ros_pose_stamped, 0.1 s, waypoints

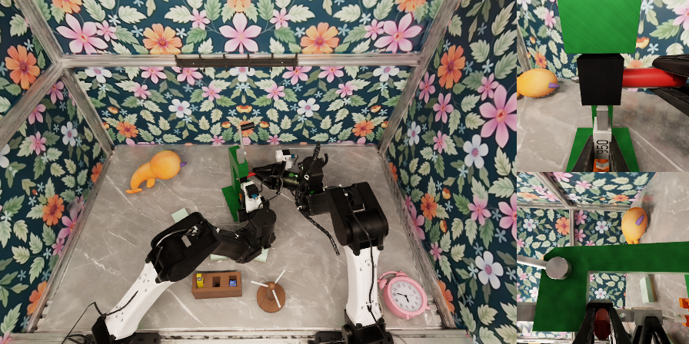R 465 -52 171, 30 95 1, 2 0 -100, 12. L 432 -13 112, 93 36 0, 36 -93 -1, 13. Camera -125 -60 885, 64 0 -77, -1 -100 -1
right_pose: {position: {x: 0.4645, y: -0.0518, z: 0.1708}, orientation: {x: -0.698, y: 0.100, z: -0.115, w: 0.699}}
right_gripper: {position: 0.0123}
left_pose: {position: {x: 0.4319, y: -0.0129, z: 0.1118}, orientation: {x: -0.694, y: -0.127, z: -0.696, w: 0.132}}
left_gripper: {position: 0.0133}

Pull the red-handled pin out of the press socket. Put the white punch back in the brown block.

right_pose: {position: {x: 0.4639, y: -0.0515, z: 0.1706}, orientation: {x: -0.699, y: 0.108, z: -0.115, w: 0.697}}
right_gripper: {position: 0.0000}
left_pose: {position: {x: 0.4318, y: -0.0134, z: 0.1118}, orientation: {x: -0.693, y: -0.132, z: -0.697, w: 0.132}}
left_gripper: {position: 0.0000}
